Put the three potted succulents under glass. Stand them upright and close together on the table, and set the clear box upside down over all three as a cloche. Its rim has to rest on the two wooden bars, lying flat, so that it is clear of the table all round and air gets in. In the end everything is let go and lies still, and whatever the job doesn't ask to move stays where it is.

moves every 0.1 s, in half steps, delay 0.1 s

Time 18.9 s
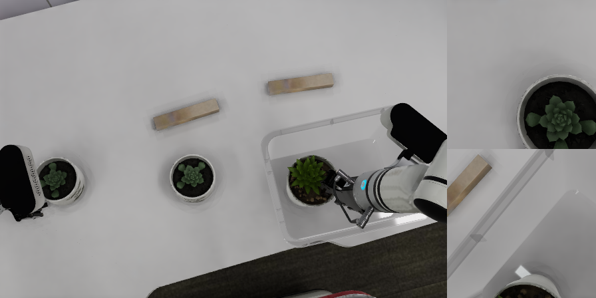C577 R546726283483598512580521443022e604645243 L418739289514595527529522407058e413632222

R500504500 L509502504
L509502504
L511502505
L511502505
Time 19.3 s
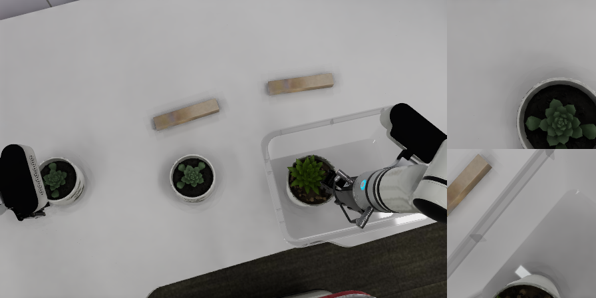C577 R546726283483598512580521444022e604645243 L419740289514595526529522407058e413632222

R500502500 L511502505
R500504500 L509502504
R502504500 L509502504
R502504499 L511502505
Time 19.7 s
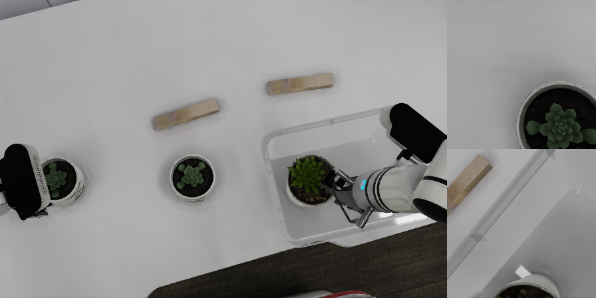C577 R545726283483598512580521444021e604645243 L420740289514595527529522407058e414633223

R502504499 L510502502
R502504499 L508500502
R502504499 L506500501
R502504499
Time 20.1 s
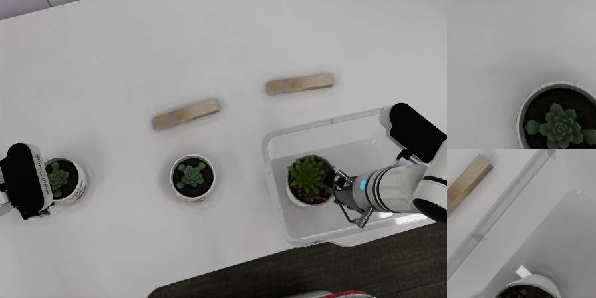C577 R545726283483598513580521444021e604645243 L421740289514595527529522407058e414633223

R502504499
R502504499
R502504499
R502504499
R502504499
R502504499
R502504499
R502504499
R502504499
R500502500498500500492 L508500502
R498500501498500500492 L515500506
R500502500498500500489 L521500507
R500500500500500500493 L522498509
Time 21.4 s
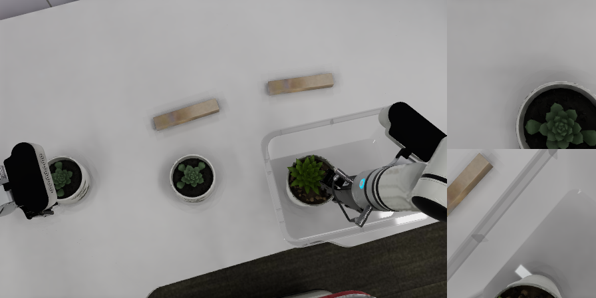C577 R545727283483598512580521444012e604645244 L423741290514595526529522407058e414633223

R500500502500500500489 L522498509
R500500502500500500493 L521498509
R498488501500500500494 L521498509
R498476501500500500494 L521498509
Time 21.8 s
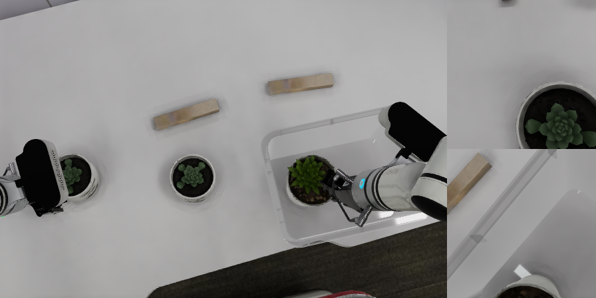C577 R545726283483598511580520444007e604645244 L427741291514595526529521407058e415633224

R497466503502500500494 L522498509
R499466504 L522498509
R497468503 L521498509
R497468505 L521498509
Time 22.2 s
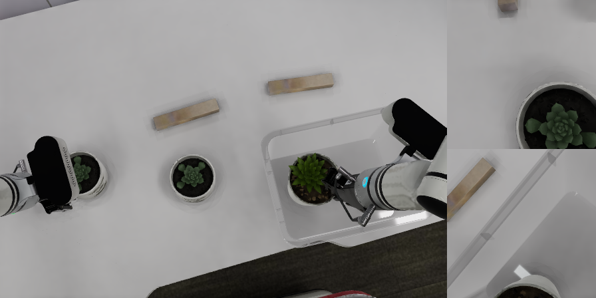C577 R545720283484598512580520443007e604644246 L431741292514595526529521407058e416634225

R496468507 L521498509
R497468505 L523498507
R497468505 L523498507
R497466505 L522498509
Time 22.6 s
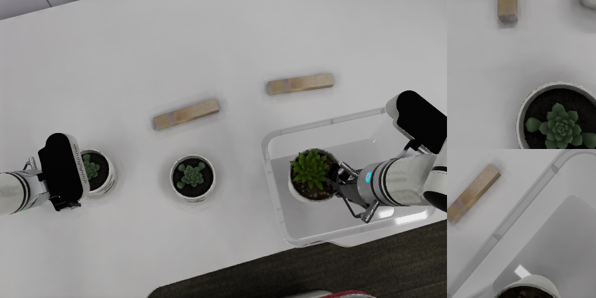C577 R545715283483598512580520443007e604643248 L435741293514595526529522407058e417634226

R498466508 L521498509
R497468505 L521498509
R497468505 L521498507
R497468505 L523498507
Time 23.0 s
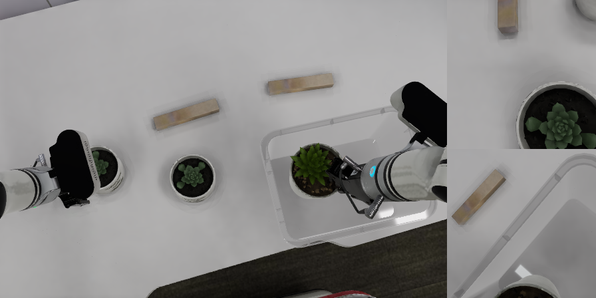C577 R545709284483598512580520443007e604642252 L438740294514595527529522407058e418635227

R497468505 L523498507
R497468505 L523498507
R497466505 L521498507
R497466505 L521500505
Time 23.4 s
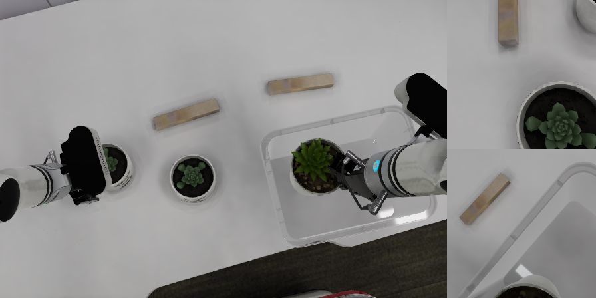C577 R544703284483598512580520443007e603641255 L442740296514595527529522407058e420635229

R497468505 L521500505
R497468505 L523498507
R499468506 L523498507
R497468505 L521498507
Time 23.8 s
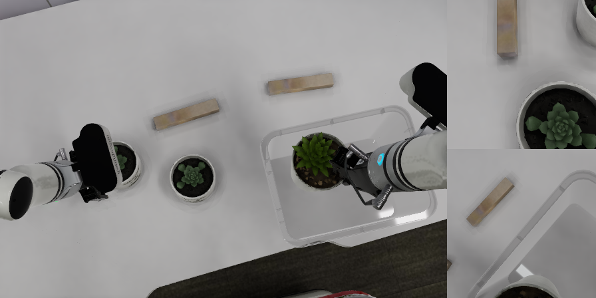C577 R544697285483598512580520443007e602639259 L446740297514595527529522407058e422635230

R494468507 L521498505
R492468506 L521498507
R488472509502500500494e495476532 L523500507
R483476510500504500494e492474535 L521500507
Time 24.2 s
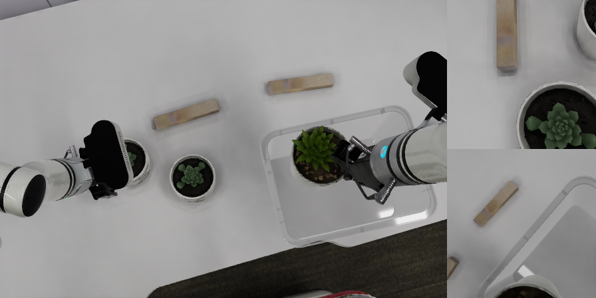C577 R543691286483598512579520443007e599637264 L450740298514595527529522407058e423636231

R478482515502506500494 L519500505
R476486517502508500494 L519498506
R472492514500508500494 L519498506
R470496514500508500494 L521500507
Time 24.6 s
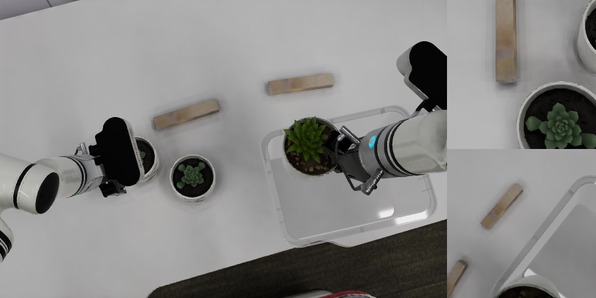C577 R538689288484598512576520438007e596634269 L454740299514595527529522407058e426636233

R470498514502508500494e480484524 L519500505
R470498514502510500494e482480525 L519500505
R471494518502508500494 L519498506
R472494516502508500494 L517498506
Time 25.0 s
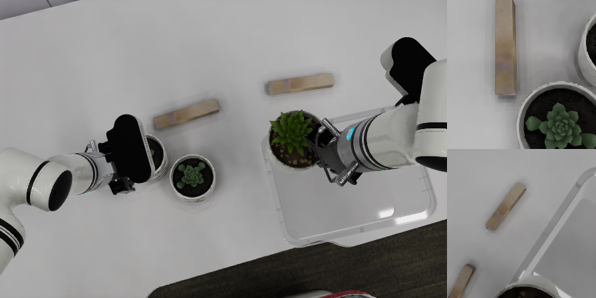C577 R533689291486598514571520433007e591632273 L458740300514595527529522407058e428637234

R468496513501508502494 L515500506
R470498514502508500494 L512500503
R470498514500508500494 L498496500
R469496511500508500494e475484519 L482492496
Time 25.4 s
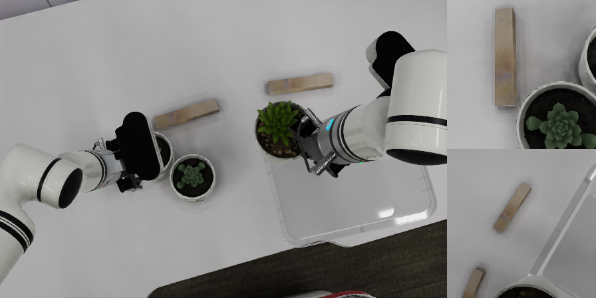C577 R528689293486598515567520429007e586631275 L460740300514595527529522407058e429637235

R470496514502510500494e477484517 L471488493
R470494516501508502494 L466488494
R470496516501508502494 L470486495
R468496513500508500494 L470484495
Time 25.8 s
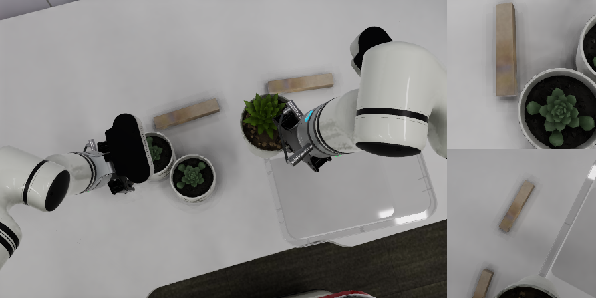C577 R522689296487598516562520424007e580629278 L456738299514595527528522407058e425636233

R468496513502508500494 L472482496
R468496513502508500494 L470482495
R469498511500510500494 L471482493
R468496513500510502494 L471484493
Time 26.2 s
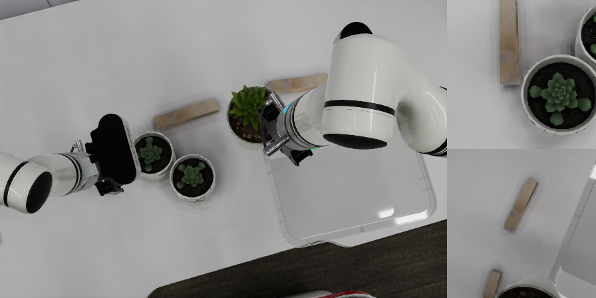C577 R518689298489598516557520420007e575629279 L452735298515595527528522407058e421634232

R468496513501508502494 L471484493
R470496514501508502494 L472484496
R478496507 L480488497
R480492506502504500494 L482490498
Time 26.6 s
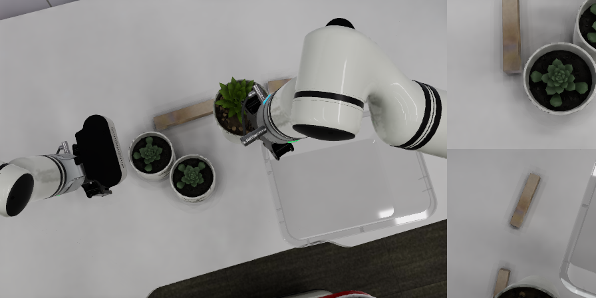C577 R512689300489598517552520417007e569628279 L448732297514595527528522407058e418632229

R479490510502506500494 L482488496
R482488508 L479488495
R479486510500506500494 L477486495
R477482511500508500494 L475484494
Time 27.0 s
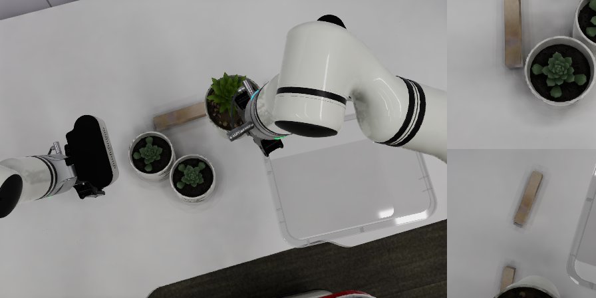C577 R509688302490598518549520415007e565626280 L445730296515595527528522407058e415631228

R473480510501508502494 L472482496
R475480511501508502494 L473482494
R475480511500508500494e473474508 L473482494
R475480511500508500494 L471484493
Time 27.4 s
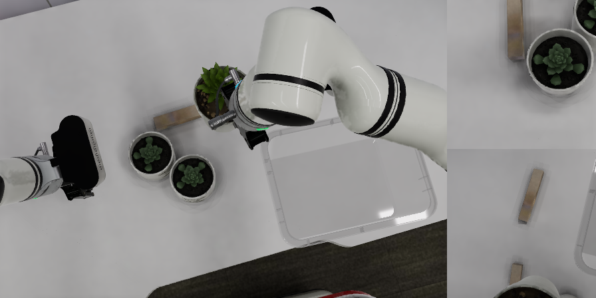C577 R505685304491598518543520412007e561623281 L441727295515595527528522407058e413629226

R482486508 L480490497
R491492504 L488496499
R496496501 L496498499
R496496501 L496498499
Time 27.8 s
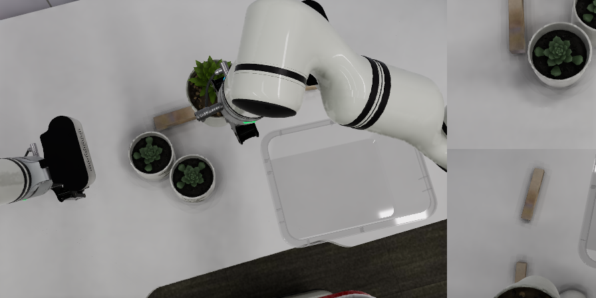C577 R503683305492598519541520411007e558621282 L439726295514595527529522407058e411628226

R498496500 L496498501
R496496499 L494498501
R496496499 L494498501
L494498501
L494498501
L494498501
hold
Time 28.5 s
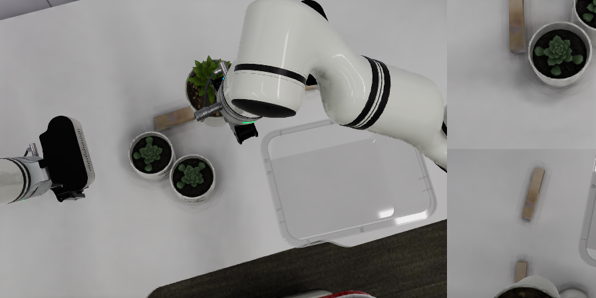C577 R503683305491598519541521411007e558621282 L439725294514595527529522407058e411628225

hold
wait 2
R498508500e500500500
R494532499e502504499
R490562498498498500494e505508497
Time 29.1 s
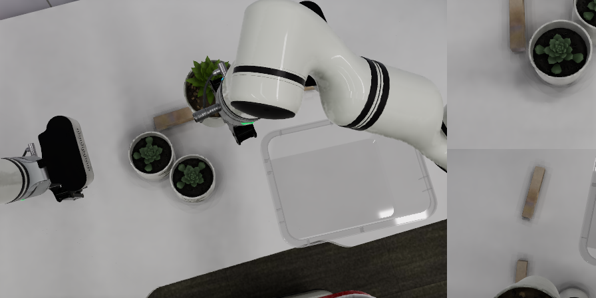C577 R502685304491598519542521412006e558621282 L439725294514595527529522407058e411627225

R490586498e507510497
R493602496e507512496
R500608498e507512496
R508604500e507512496
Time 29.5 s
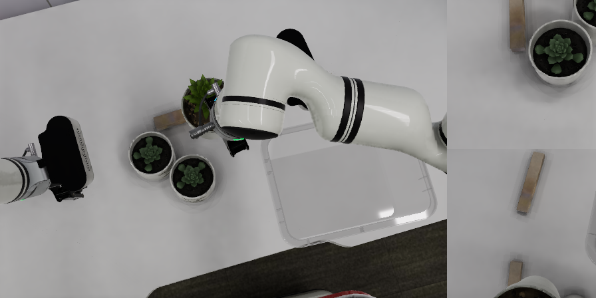C577 R501705304492598518543520412006e560623281 L439725294514595527529522407058e411627225

R512590503e505512495
R513572505501502502494e503510495
R509544504e503506497
R504518501e500504498
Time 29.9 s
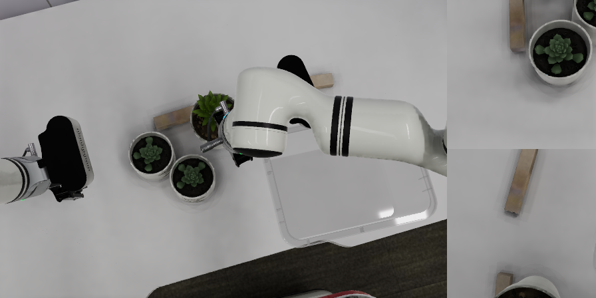C577 R503719304491598519542521412006e561624280 L439725294514595527529522407058e411627225

R501504502
hold
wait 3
R499510494
R496518489
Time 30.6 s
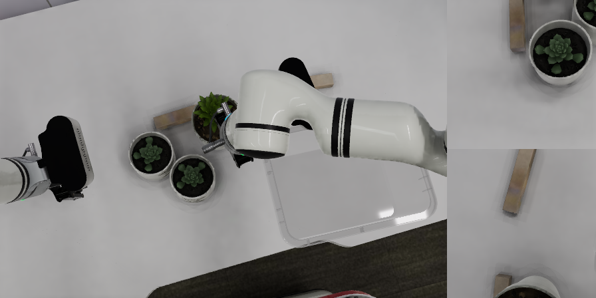C577 R503720304491598519542521412006e561625280 L439725294514595527529522407058e411627225

R494522482
R491522484
R494522488
R497522493
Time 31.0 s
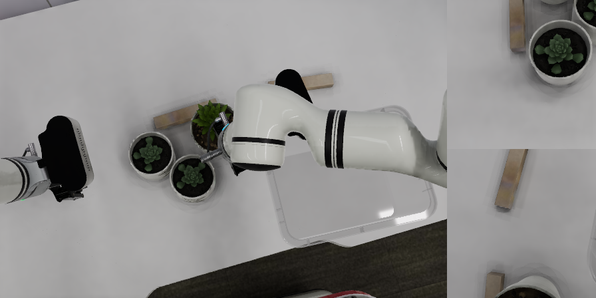C577 R502724302491598519542521412006e560627278 L439725294514595527529522407058e411627225

R499518496
R499512498
R501506496500500500514
R503504495500500498510
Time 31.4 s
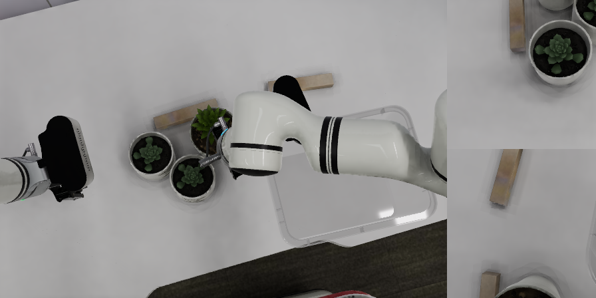C577 R502727301491598519542521412007e559628277 L439725294514595527529522407058e411627225

R501500494500500498508e497492505
R501496496e498488508
R500484498
R500474500
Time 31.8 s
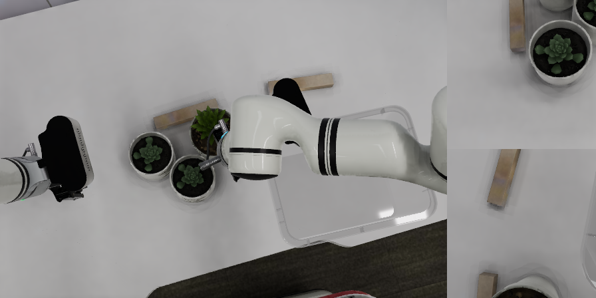C577 R502726300491598519542521412015e559627278 L439725294514595527529522407058e411627225

R502472499500500500523
R503470497500500500523
R505470495500500500515
R505470495
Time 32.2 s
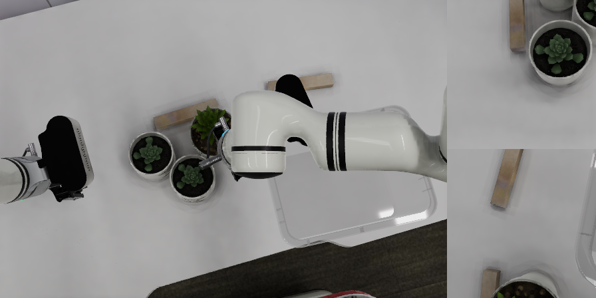C577 R502720299491598519542521412037e560625280 L439725294514595527529522407058e411627225

R505484497
R502494499
hold
hold
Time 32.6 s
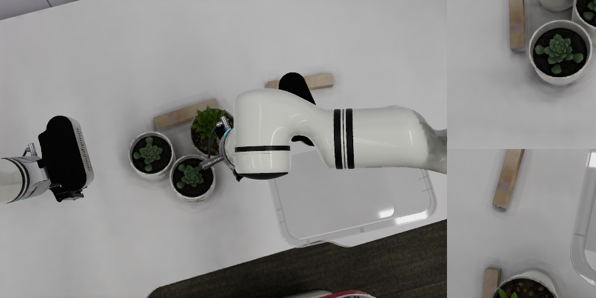C577 R503718299491598519542521412037e561622281 L439725294514595527529522407058e411627225

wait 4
R497474503e502484509
R497414505e504448526
R496368507e508418537
R504384509504498499500e507424530
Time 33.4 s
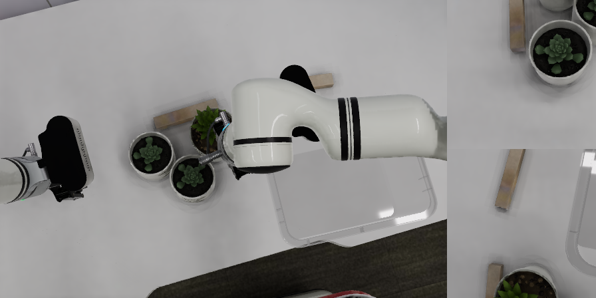C577 R502704298491598518542520411037e562617284 L439725294514595527529522407058e411627225

R506442510e505460513
R503486505
hold
hold
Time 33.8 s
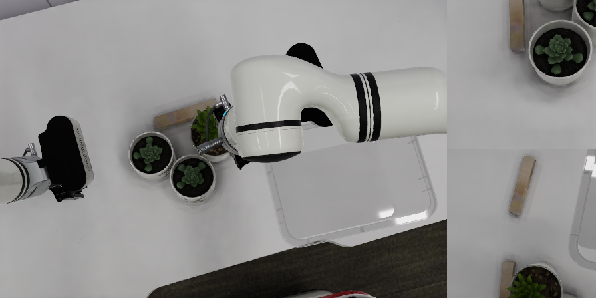C577 R503697299491598520542521412037e563611287 L439725294514595527529522407058e411627225

hold
R504510511500502502500e510506500
R513534542500512508500e530524497
R537566587503524513500e556544490
R579594619507532512500e574558482
R628614630510534509500e587564471
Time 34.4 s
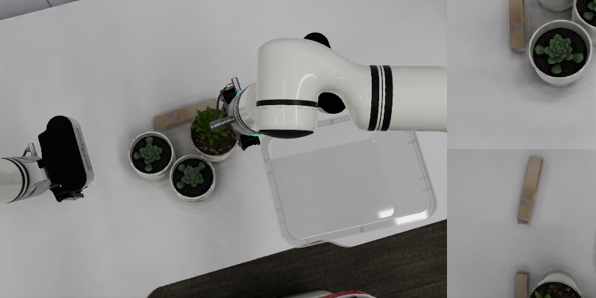C577 R508708315486596524529527408037e571617284 L439725294514595527529522407058e411627225

R672624618512532501500e589564461
R694618592512528493500e582556455
R676594555511520490500e565544460
R619560526508512494500e544526471
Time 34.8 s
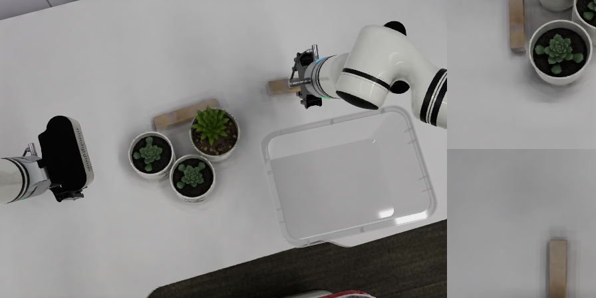C577 R542729334494594534513535407037e584627278 L439725294514595527529522407058e411627225

R552526506e520510486
R510506500
hold
hold
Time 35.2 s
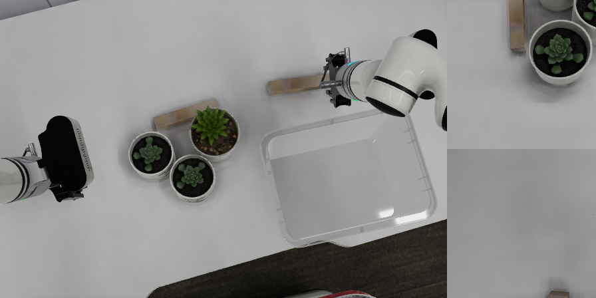C577 R549733335495593536512536408037e588630276 L439725294514595527529522407058e411627225

hold
R501510504
R501522506
R499528506
R493528504
R493526504
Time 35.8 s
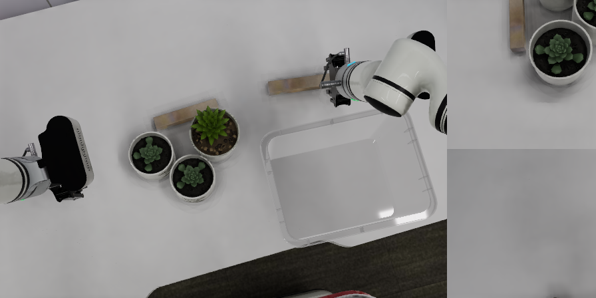C577 R549737337496593536512536408037e585631275 L439725294514595527529522407058e411627225

R493524504
R493516503
R493514504
R494516507
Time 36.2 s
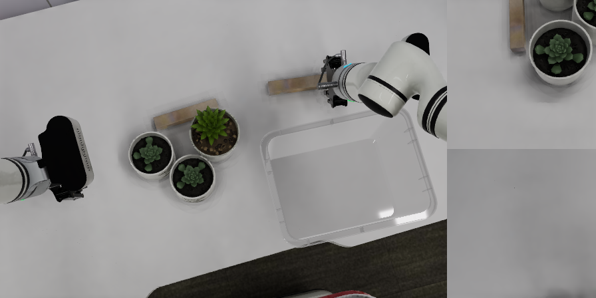C577 R549741338496593536512536408037e581633275 L439725294514595527529522407058e411627225

R495516505
R493512503
R493510503
R495506503500500502493
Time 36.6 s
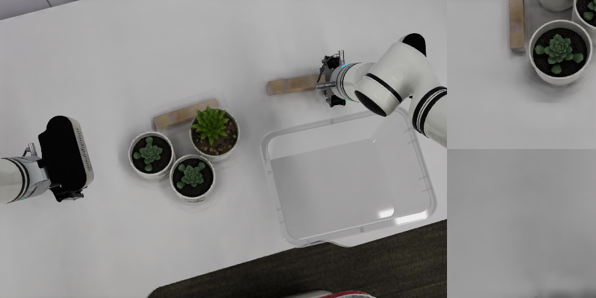C577 R549744339496593536512536408037e577634274 L439725294514595527529522407058e411627225

R496506501500500502493
R498504501500500500486
R496506501500500500490
R494502501500500500472
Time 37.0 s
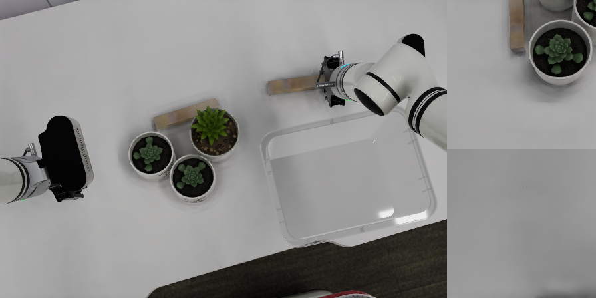C577 R549745339496593536513536408025e576635274 L439725294514595527529522407058e411627225

R496500499500500502475
R497498497498500500476
R500496500498500500476
R500488500
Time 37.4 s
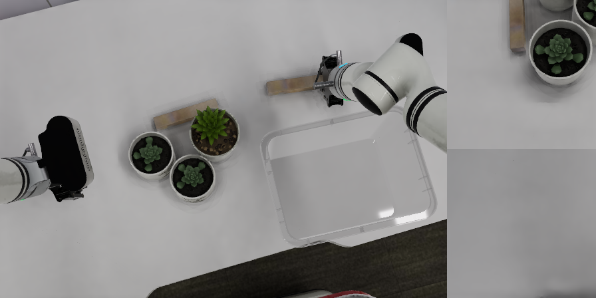C577 R548745339495593535513536407024e576634274 L439725294514595527529522407058e411627225

R500480500
R506478501
R508476502
R508486502
